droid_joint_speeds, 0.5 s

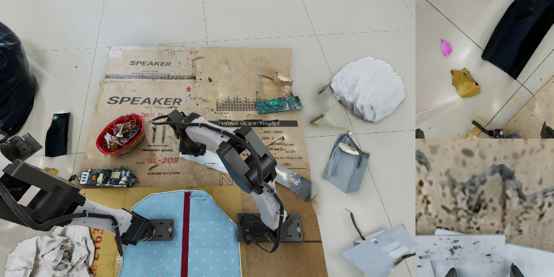R joints 44 125 87 -51 1 47, 294 60 17, 2 1 -100, -5 -100 -1, 41. L joints 62 109 94 -53 8 16, 226 612 177, 29 29 -91, 71 -70 0, 91. Camera -1 -2 834, 40 1 -92, 0 -100 -1

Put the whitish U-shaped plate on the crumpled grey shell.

[-0.01, 0.00, -0.01, 0.02, -0.02, -0.01, 0.66, 0.00, 0.00, 0.00, 0.00, 0.00, 0.00, 0.00]
